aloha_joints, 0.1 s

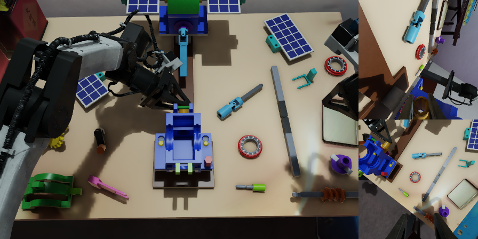R joints -7 82 62 -55 -24 -37, 301 -279 306, 29 38 -88, 57 -81 -16, 36. L joints -22 158 112 -40 62 -15, 396 -13 99, -31 -82 -48, 1 -50 86, 21. Camera 12 -7 856, 41 0 -91, -1 -100 -1
[-0.391, 2.764, 1.963, -0.702, 1.074, -0.256, 0.22, -0.123, 1.435, 1.089, -0.958, -0.423, -0.646, 0.38]

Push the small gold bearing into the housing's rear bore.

[-0.392, 2.743, 1.922, -0.651, 1.062, -0.272, 0.00, -0.123, 1.435, 1.089, -0.958, -0.423, -0.646, 0.38]
